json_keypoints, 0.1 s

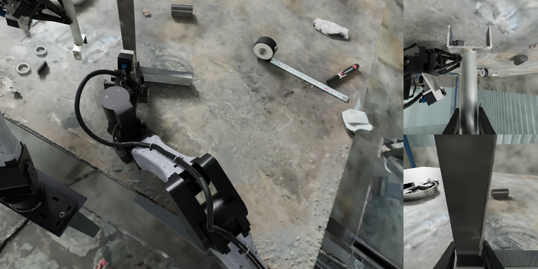R 375 284 65, 90 43 -9, 44 -90 -1, 30. L 348 423 171, 33 -70 -63, 90 44 -2, 20. Camera 2 -3 716, 42 6 -91, 46 -88 15
{"right": {"points": [267.1, 232.0, 75.5, 363.8, 306.6, 64.8, 385.5, 261.7, 64.3]}, "left": {"points": [308.9, 507.2, 246.9, 365.8, 431.4, 170.6, 330.1, 414.1, 171.6]}}

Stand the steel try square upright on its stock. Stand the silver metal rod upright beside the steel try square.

{"right": {"points": [267.3, 231.5, 69.0, 370.4, 292.3, 56.5, 379.1, 274.3, 56.4]}, "left": {"points": [308.9, 507.1, 247.0, 357.1, 427.1, 171.0, 339.1, 418.3, 171.5]}}
